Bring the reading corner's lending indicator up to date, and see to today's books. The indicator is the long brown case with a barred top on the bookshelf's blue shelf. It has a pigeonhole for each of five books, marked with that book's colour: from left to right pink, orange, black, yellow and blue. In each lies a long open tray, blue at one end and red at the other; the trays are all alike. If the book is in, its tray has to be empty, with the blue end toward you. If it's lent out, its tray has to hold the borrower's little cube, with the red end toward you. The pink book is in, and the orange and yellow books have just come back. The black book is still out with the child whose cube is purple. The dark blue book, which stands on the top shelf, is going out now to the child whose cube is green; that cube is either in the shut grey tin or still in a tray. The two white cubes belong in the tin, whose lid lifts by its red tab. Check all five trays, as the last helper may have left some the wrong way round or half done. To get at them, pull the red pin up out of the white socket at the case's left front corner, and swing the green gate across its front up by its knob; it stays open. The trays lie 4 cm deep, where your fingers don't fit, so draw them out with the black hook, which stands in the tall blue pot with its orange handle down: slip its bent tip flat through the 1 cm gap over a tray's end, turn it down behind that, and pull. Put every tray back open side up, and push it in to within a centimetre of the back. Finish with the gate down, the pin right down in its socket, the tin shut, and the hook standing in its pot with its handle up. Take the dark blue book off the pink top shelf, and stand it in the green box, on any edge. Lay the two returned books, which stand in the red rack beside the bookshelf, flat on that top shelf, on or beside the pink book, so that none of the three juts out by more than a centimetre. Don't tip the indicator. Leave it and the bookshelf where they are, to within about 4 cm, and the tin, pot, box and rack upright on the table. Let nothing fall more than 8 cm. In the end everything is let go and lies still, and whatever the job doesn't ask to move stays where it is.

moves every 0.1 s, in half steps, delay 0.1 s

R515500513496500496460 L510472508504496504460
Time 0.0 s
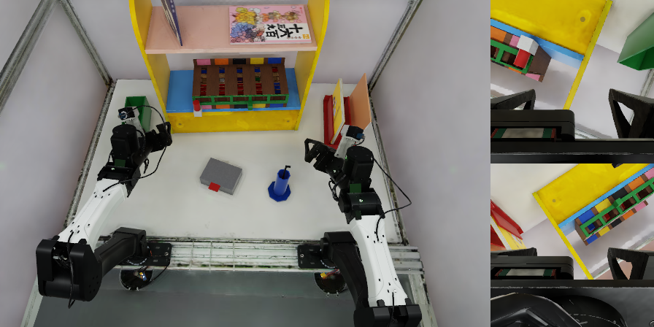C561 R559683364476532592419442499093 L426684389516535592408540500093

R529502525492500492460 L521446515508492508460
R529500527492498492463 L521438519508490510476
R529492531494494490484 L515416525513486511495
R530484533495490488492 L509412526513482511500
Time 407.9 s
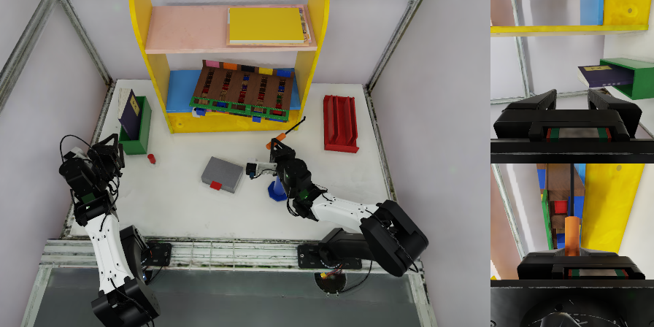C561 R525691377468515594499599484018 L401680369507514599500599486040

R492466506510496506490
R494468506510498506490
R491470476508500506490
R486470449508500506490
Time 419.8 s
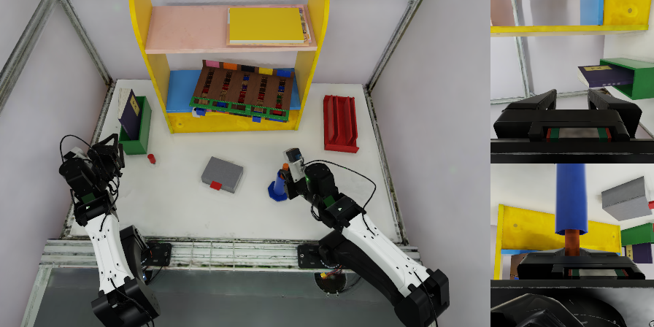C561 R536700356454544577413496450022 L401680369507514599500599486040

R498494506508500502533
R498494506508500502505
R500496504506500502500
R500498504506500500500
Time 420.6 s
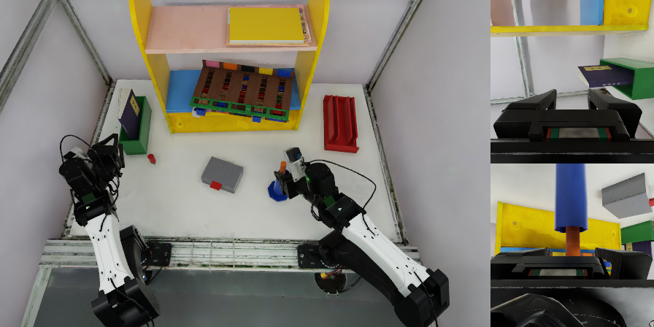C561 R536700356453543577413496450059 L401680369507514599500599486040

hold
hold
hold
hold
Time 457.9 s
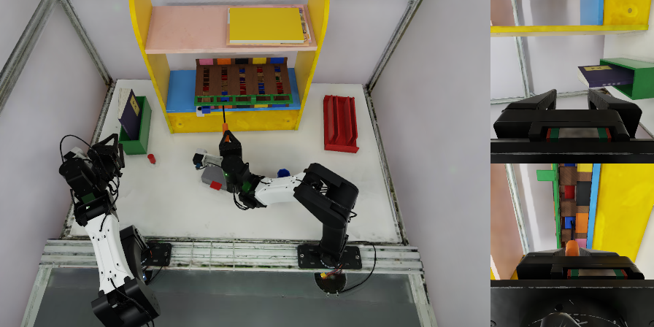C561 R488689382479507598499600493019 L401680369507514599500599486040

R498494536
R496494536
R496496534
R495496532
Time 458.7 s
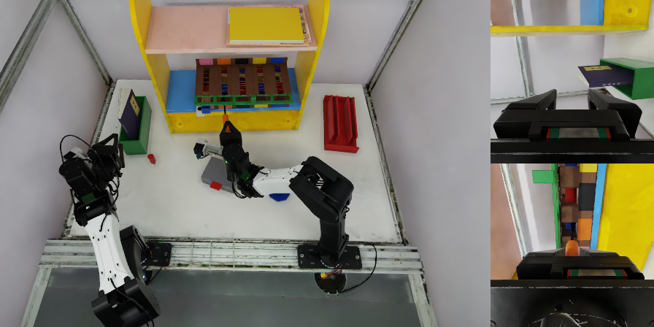C561 R488688392479507598499600493019 L401680369507514599500599486040

R507496442
R511490425
R512488415
R514488411
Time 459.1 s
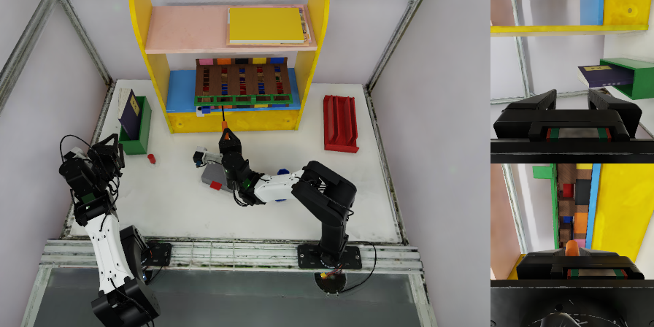C561 R487690384477507597500600492019 L401680369507514599500599486040

R492488418502502506490
R475482429502506508490
R455482446502508508490
R444482457502508508490
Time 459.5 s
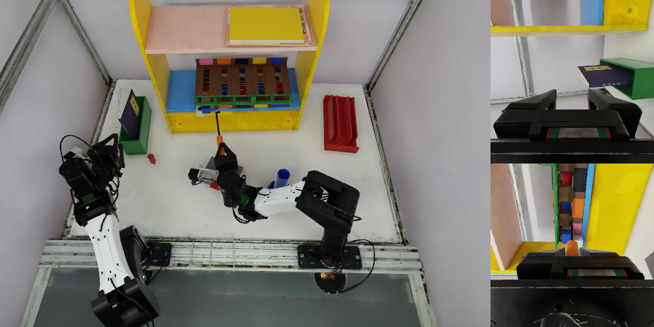C561 R483690370475507596502600493019 L401680369507514599500599486040

R461490476500508506490
R471502487498508504490
R474502495498508502490
R479500513500508504490
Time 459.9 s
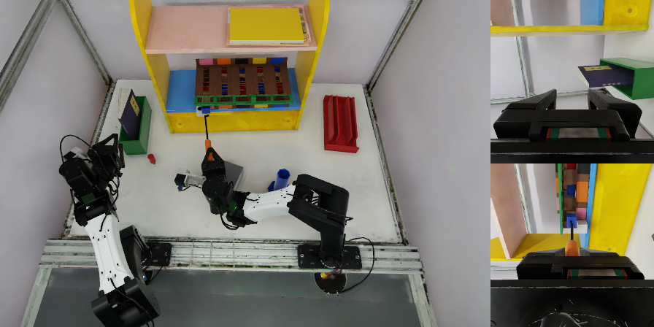C561 R475688366475506597500600494019 L401680369507514599500599486040

R485500523
R499500530
R502496534
R502494538
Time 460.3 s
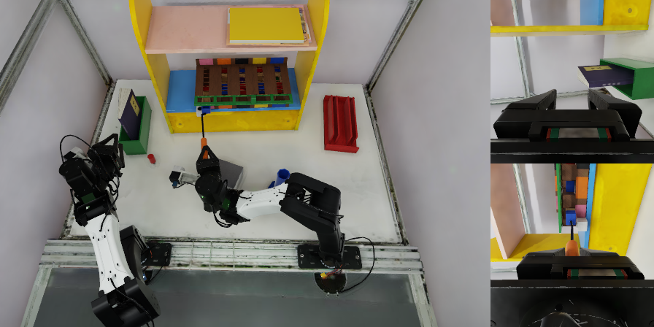C561 R472689368477506597499600494019 L401680369507514599500599486040

R500496538
R496498534
R495500528
R495498524
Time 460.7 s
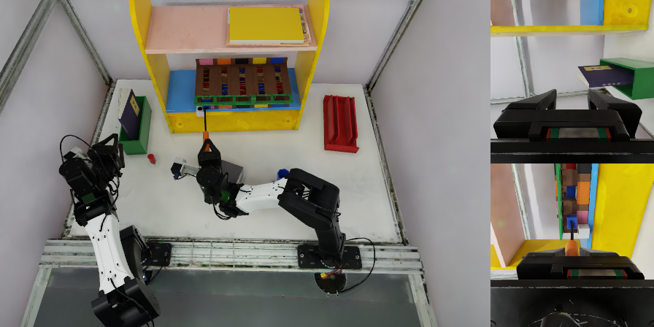C561 R473688374479506598498600494019 L401680369507514599500599486040

R495498516
R497498516
R497498516
R497498520
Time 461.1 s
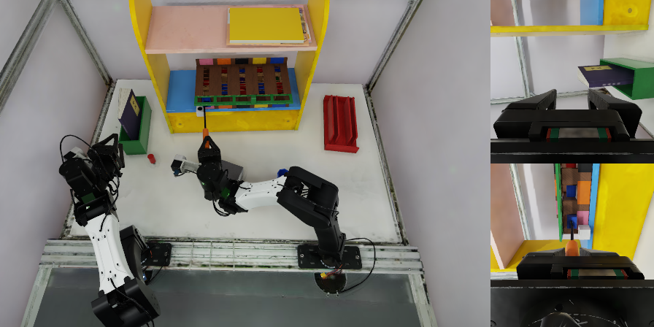C561 R472688377479506598498600494019 L401680369507514599500599486040

R497498520
R499498514
R498498508
R498500506
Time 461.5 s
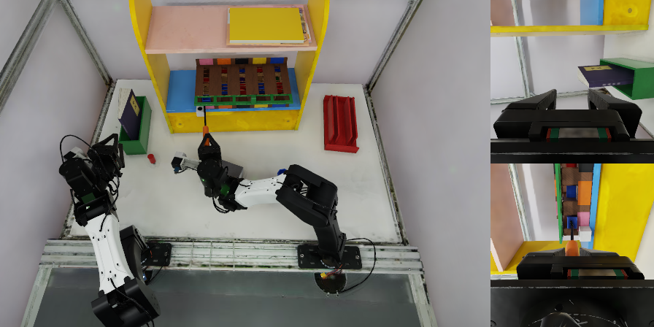C561 R472688379479506598498600494019 L401680369507514599500599486040

R498498504
R498498504
R498498504
R498498504
R498498504
R500498504
R500500504
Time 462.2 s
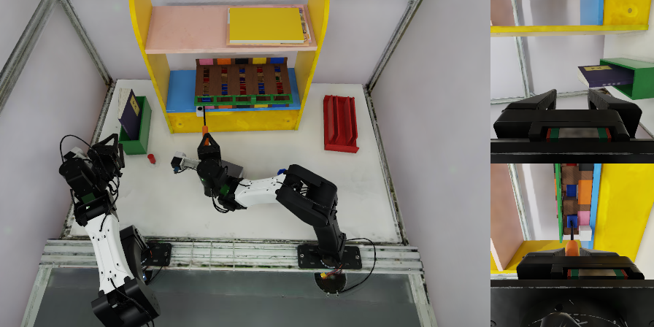C561 R472688379478506597498600494019 L401680369507514599500599486040

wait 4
R500500508
R501500514
R499502520
R499502522
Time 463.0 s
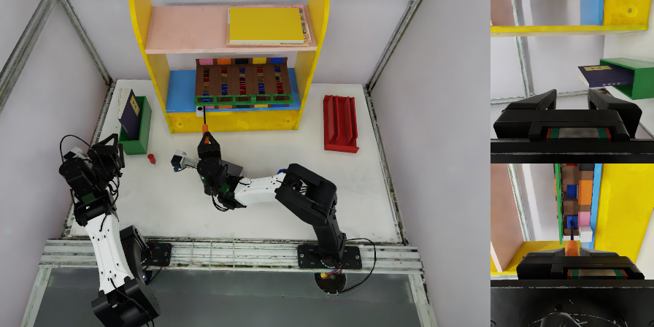C561 R472688381479506598498600494019 L401680369507514599500599486040

R497502526
R497500528
R497500532
R498500534
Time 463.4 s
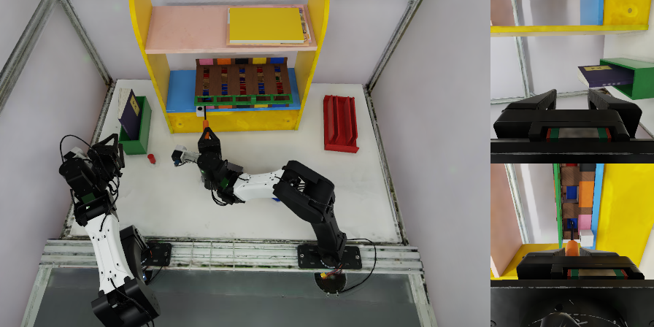C561 R472688385479506598497600494019 L401680369507514599500599486040

R497502532
R497502530
R497502516
R496502506
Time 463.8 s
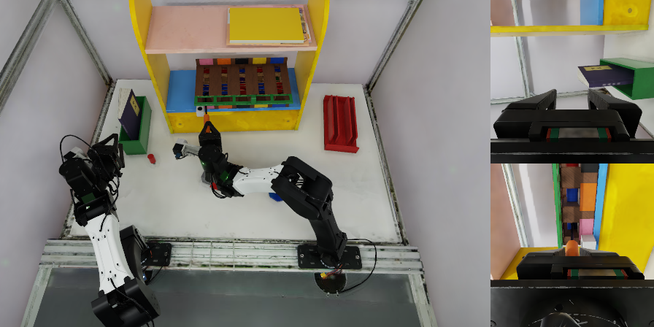C561 R472688391479506598497600494019 L401680369507514599500599486040

R501502480
R504502456
R507502432
R512496413
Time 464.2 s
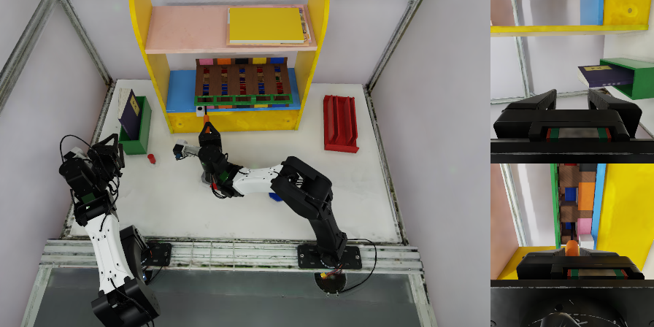C561 R472689390479506597499600493019 L401680369507514599500599486040

R517484401500494502490
R523484401500494504490
R526484421500496504490
R531476425500498508490
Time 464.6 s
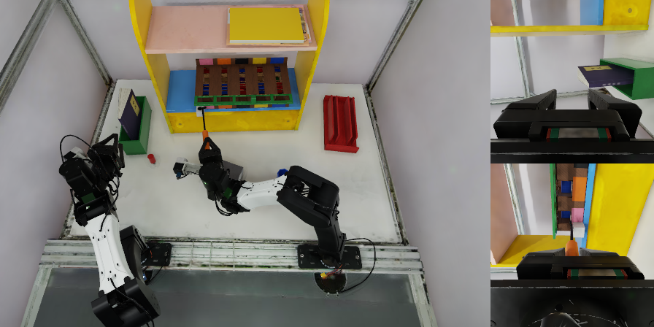C561 R472691375474508596503600492019 L401680369507514599500599486040

R536474420498498510490
R535476432498498510490
R546470448490500510490
R560472463482502511490
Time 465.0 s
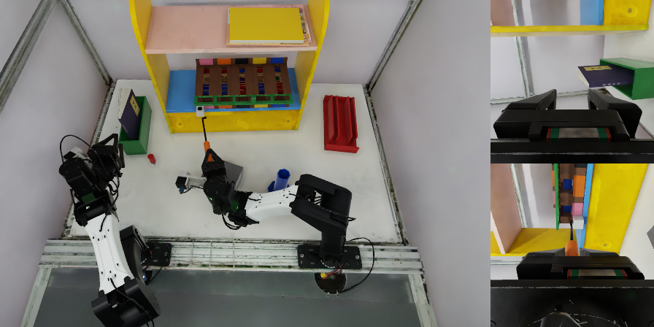C561 R475689365470509595502600491019 L401680369507514599500599486040

R577474466476504507490
R581476468472502507490
R579490468468500503490
R579504466466498500490
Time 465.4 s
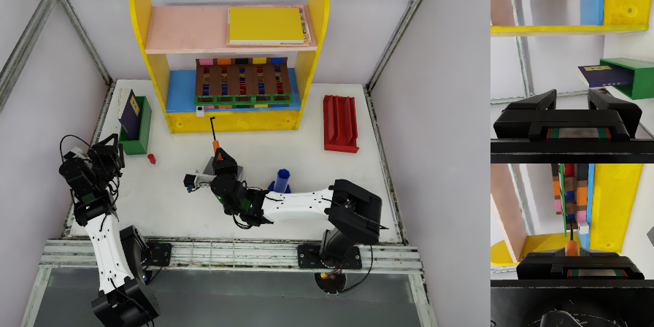C561 R483681361470514594496599484019 L401680369507514599500599486040

R582508464462498498490
R586506464462498498490
R590496464460500500490
R592486462458500502490
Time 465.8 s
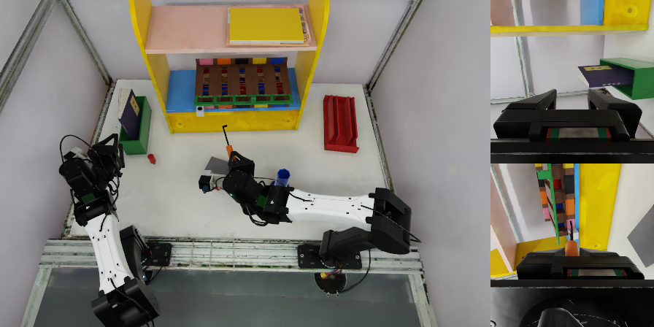C561 R495678357467531589495594466019 L401680369507514599500599486040

R569492469468500501490
R571496467466500500490
R576500464464498498490
R573496467468498499490
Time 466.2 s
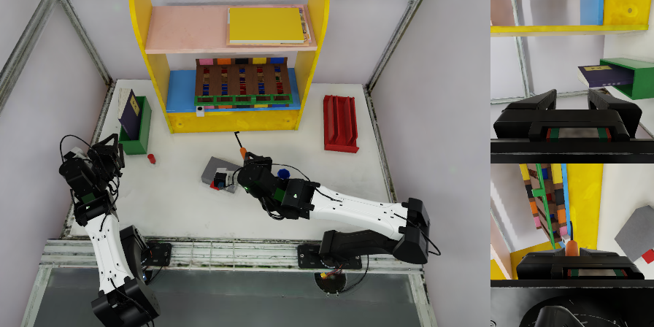C561 R504674354466542584494588453019 L401680369507514599500599486040

R580484462466498504490
R582484458464498504490
R580486458462498502490
R584488454460496502490
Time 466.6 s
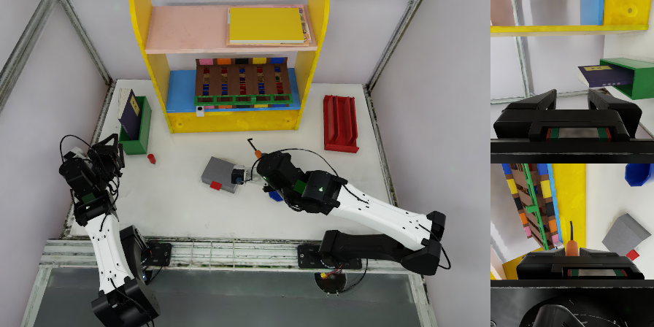C561 R517670352465556575492579439019 L401680369507514599500599486040

R586490450458494502490
R574496453462494500490
R568496449464492500490
R564498447464488500490
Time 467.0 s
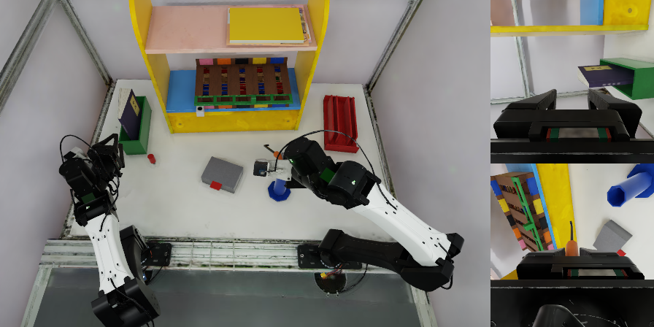C561 R530665349465566566489567427019 L401680369507514599500599486040

R566496449464488500490
R558494449468488501490
R532500450476484501490
R522512455472484497490
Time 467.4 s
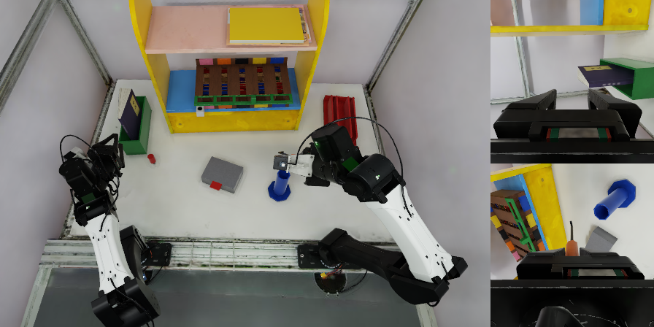C561 R540662347465574558486557419019 L401680369507514599500599486040

R522518463468484495490
R519514471474488497490
R505524478478488497490
R491528478482488497490
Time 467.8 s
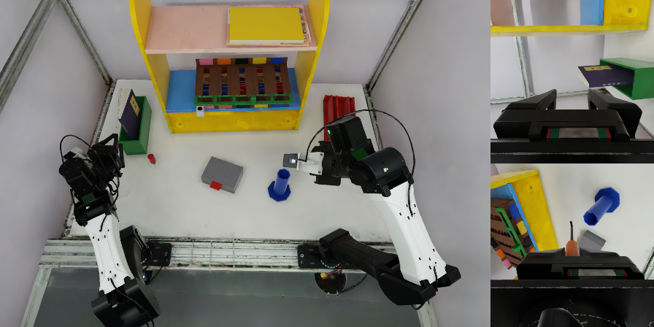C561 R545662346465580549487548413019 L401680369507514599500599486040

R491526482484492497490
R493526488484494495490
R494526490486494495490
R494524490486494495490
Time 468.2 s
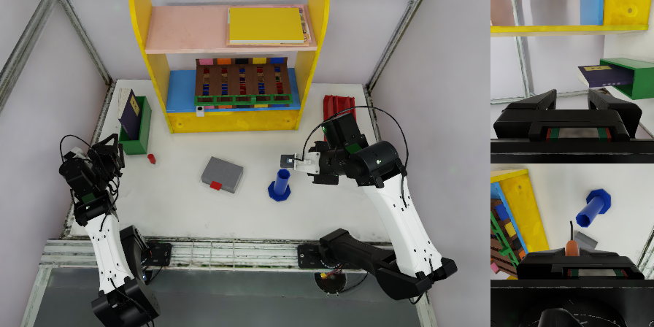C561 R544665346465584542491542410019 L401680369507514599500599486040

R495518488488496497490
R495514484490496498490
R499508480494496500490
R499504480496496500490
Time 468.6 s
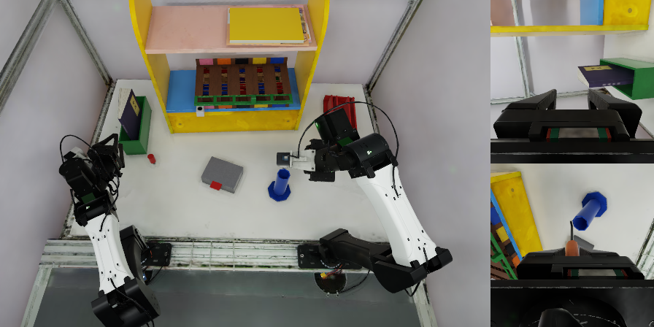C561 R543668348468587537493537407019 L401680369507514599500599486040

R499504480496496500490
R499504480496496500490
R499504480496496500490
R499504480
R501504482
R501504486
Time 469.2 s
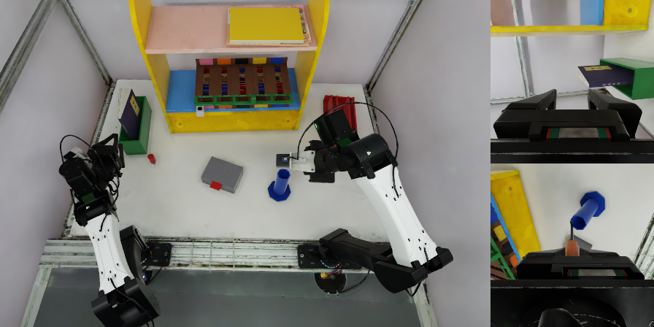C561 R542668347468587536494536407019 L401680369507514599500599486040

R502504490
R500504492
R500504492
R500504492
R500504492
R500504492
R500504492
R500504494
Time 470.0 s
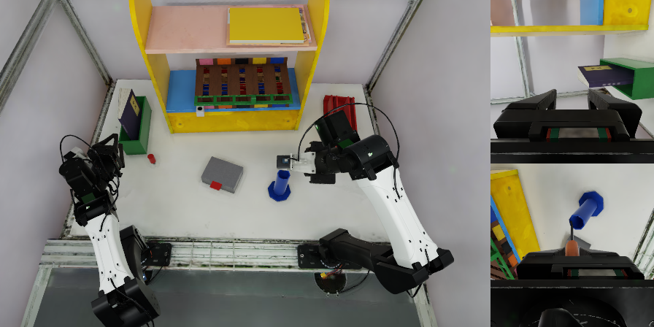C561 R542668346467587536494536407019 L401680369507514599500599486040

R500504496
R502506498
R502506498
R502506498
R502506500
R502506500
R502504500
R502504500
R502504500
R494522510492496492490
R489540523483492487490
R481558533477492483490 L512500503500500500540
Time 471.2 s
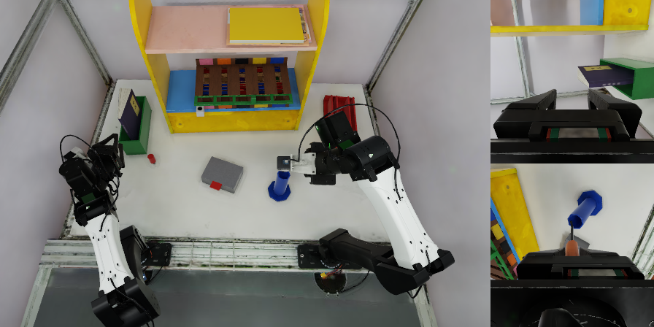C561 R542668346467587535495536407019 L401680369507514599500599486040

R478568539473492481490 L526500507500500498540
R478566537473494481490 L540500508502498498521
R480560537477496483490 L541502510502494498500
R482556535477498483490 L537506510502490496500
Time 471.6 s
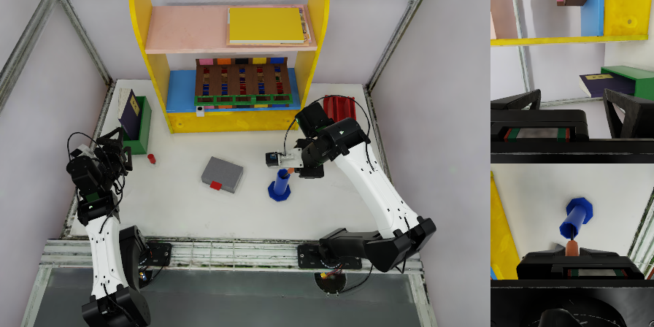C561 R538680352475595518501518402019 L407679370511514598499599486079

R482556537477498481490 L531510513502486496500
R488558537479498483490 L529508513502484496500
R494558534481500485490 L527502513504482496500
R505552524488500495490 L527500515506482496500
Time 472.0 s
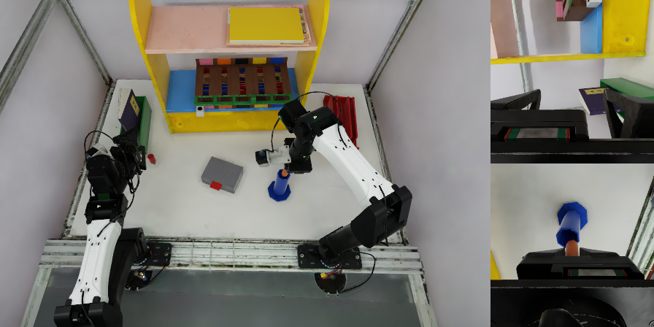C561 R535691357483599503503503400019 L417680371513514598499599486079

R511548518492498502490 L527504517504482496500
R514540507494498506490 L531508519504482496500
R510532504496498508490 L535506520504480496500
R504516502498496506490 L543502520506480496500
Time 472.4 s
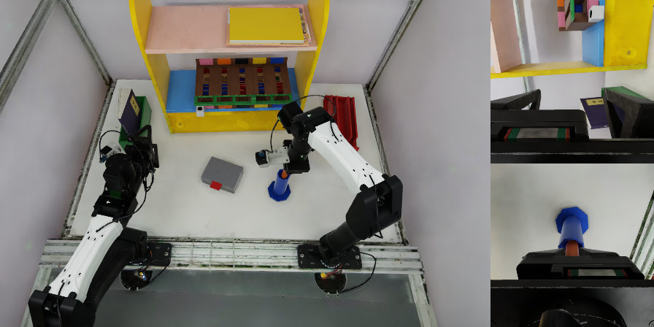C561 R536698360484599498502498400019 L426680373512513599499599487079

R500506502 L547500522508480496500
R500500502500498504530 L551494522510480496500
R502500498500498502530 L555486523512478493500
R504500498498500500524 L535478518514480491500
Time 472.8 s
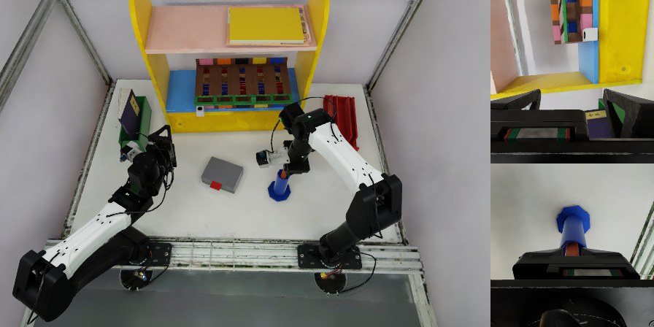C561 R536700361482598498503499400023 L437684375510514599498599486079

R506500496 L537466520516480489500
R506502496 L545460520517482487500
R506500496 L541460518516486489500
R506500496 L549470518512488489500
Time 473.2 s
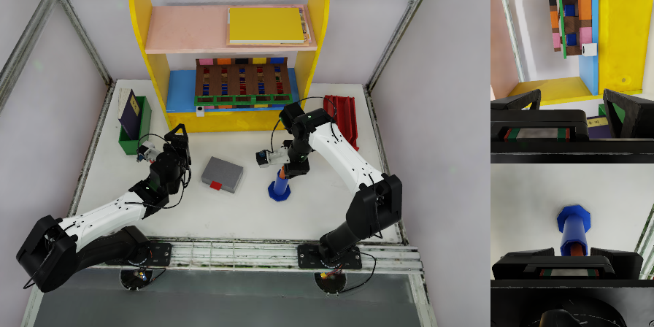C561 R535700361481598498503499400047 L447686378505512599497599488079

R506500496 L553472518512486489500
R506500496 L549476516510488492500
R510472496504500504500 L555482515510490492500
R512444497512500507500 L555482517510488492500
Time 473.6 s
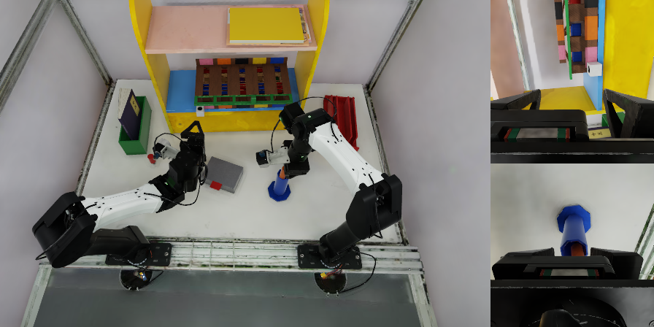C561 R536699361481598498503499400047 L459684380503508600498600492079

R510438498514498507500 L553484518508490492500
R512428497519504513500 L563486517508492494500
R516430495517508515500 L563486517508490494500
R518440497515512513500 L561490517506490494500
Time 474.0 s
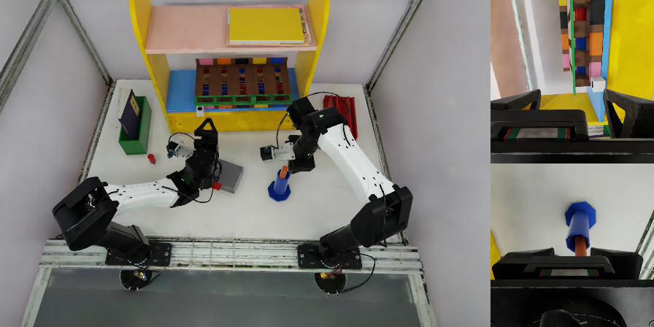C561 R538690361476597508501508400047 L469684383501505600499600495079

R516452497513516515500 L567494517506492496500
R514468497511520518500 L567494517506490496500
R514480499509524518500 L567496517506492496500
R512486499509526518500 L573498517504492498500
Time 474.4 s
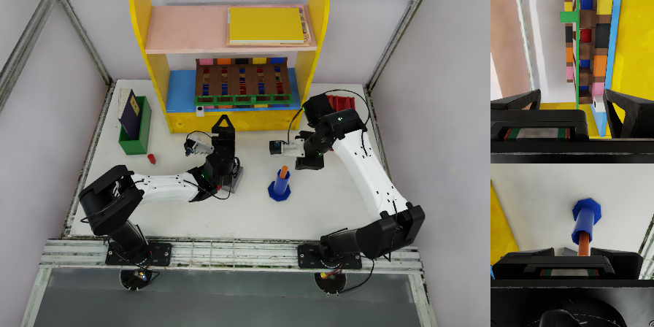C561 R542683360470594517492516402047 L481683386499502600502600498079

R512486503509528520500 L573500517504492500500
R510486508511528520500 L573500517504492502500
R512484509513532523500 L569504529504492504500
R512482509513534525500 L564506541502492506500
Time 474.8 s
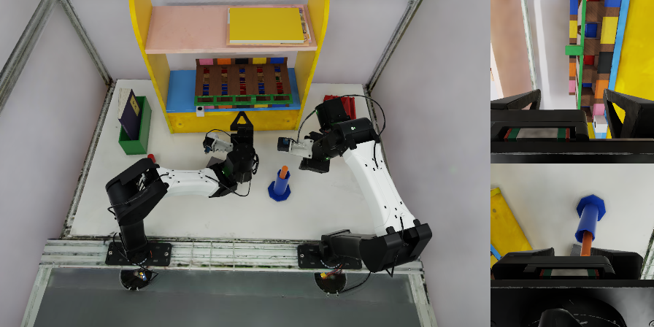C561 R545681358465590526478519404047 L494683389497499600504600501079

R511484512511528522500 L550506538502494506500
R511480514513530523500 L528508537500496506500
R513480515515532525500 L508510542498496506500
R519476515517538527500 L502510544498496506500
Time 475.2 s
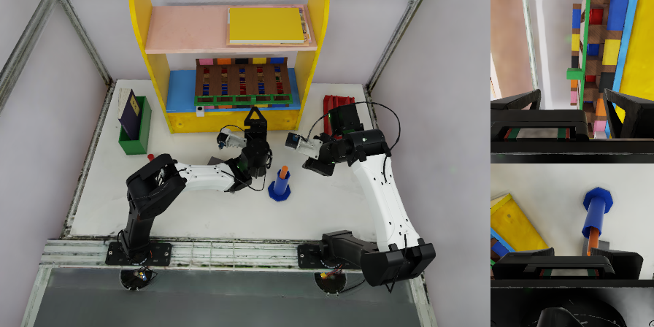C561 R549679357461584537462521410047 L503682393495497600505600503079

R519470515519540529500 L502512544498498508500
R519468517519540531500 L506518534496500510500
R521470517519542531500 L509520526496502510500
R521470519519542531500 L511518520496502508500
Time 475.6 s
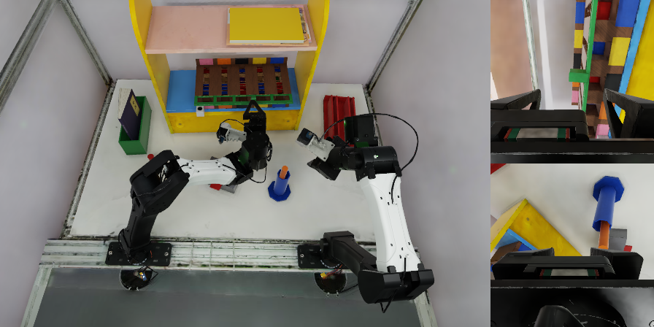C561 R554676356460575552442522422047 L502681399492496600506600504079

R521468519519542531500 L509518518496502508500
R523468521522542533500 L509518516496502508500
R523466523522542533500 L507518514494502510500
R525466523522542533500 L507518512494502510500
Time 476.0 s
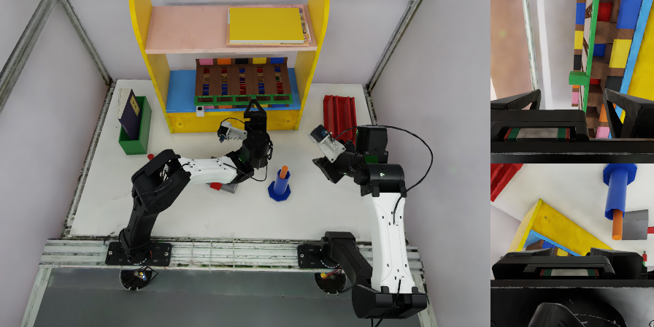C561 R558673355462566564426520436047 L502681400492496600506600504079

R525460523523542531500 L506518510496502510500
R519470523517530523500 L506518510496502508500
R519472521517528521500 L506518510496502508500
R521472521517528519500 L506518510496502508500
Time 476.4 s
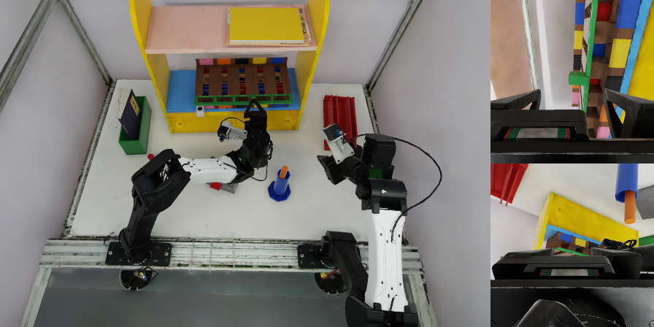C561 R562670354467555577412512454047 L502681400492496600505600504079

R523472519517528519500 L506518510496502508500
R519472519515522513500 L506518510496504508500
R521474519515524511500 L506518510496502508500
R523476519515524511500 L506518510496502508500
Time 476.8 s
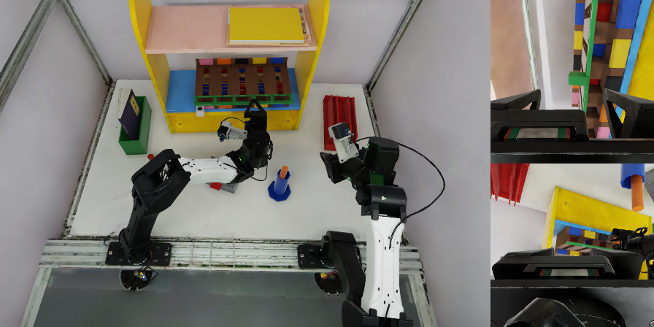C561 R563669353470549582407506463047 L502681400492496600505600504079

R525474517517528513500 L504518510496502508500
R525474517517526511500 L504518510496502508500
R521476517512520507500 L504518510496502508500
R517480517510514504500 L504518510496502508500
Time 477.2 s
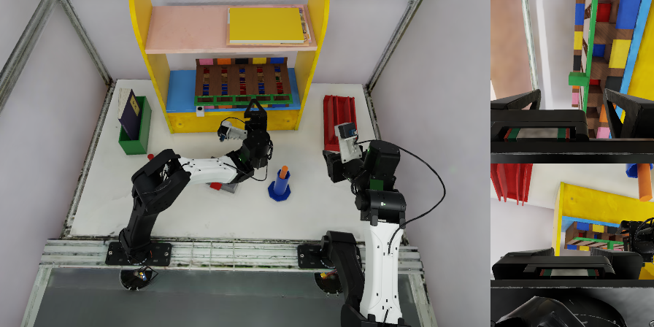C561 R565668353476544586404502472047 L502681400492496600505600504079

R513482517510510502500 L504518510496502508500
R511482516510508502500 L504516510496502506500
R511482516510508500500 L504512506496502506500
R511484516510508500500 L504506502
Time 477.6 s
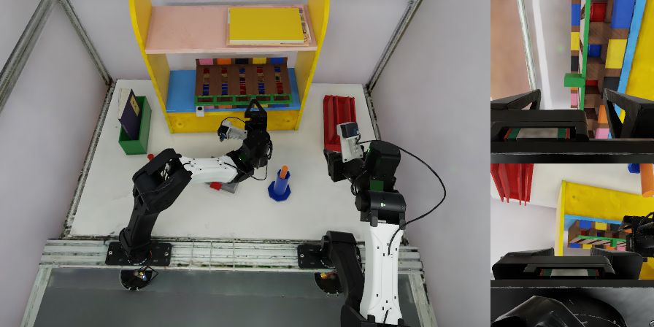C561 R566668353477544587403500474047 L502683401493497600503600503079

R511484514510506500500
R511484514508506500500
R509484514508506500500
R509484514508506500500
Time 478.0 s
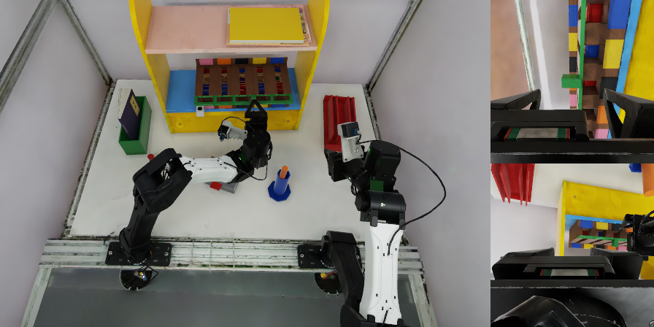C561 R566668353477543587403500475047 L503684401494498600502600502079

R509484514508506500500
R509484514510506498500
R509484514510504498500
R509484514508506498500
